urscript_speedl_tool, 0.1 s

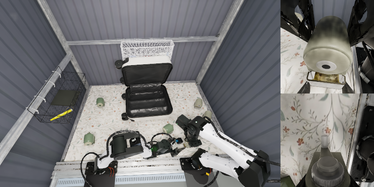R 318 766 244, 26 96 3, 15 -1 -99, 49. L 264 809 234, 94 24 24, 26 -3 -97, 46. Camera 873, -1 76 65, 100 2 0

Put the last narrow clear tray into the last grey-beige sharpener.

speedl(in_tool([0.005, 0.000, -0.001, -0.01, 0.04, -0.01]), a=5) # right
rq_move(152) # right
speedl(in_tool([0.004, 0.002, 0.011, -0.01, -0.04, -0.03]), a=5) # left
rq_move(158) # left
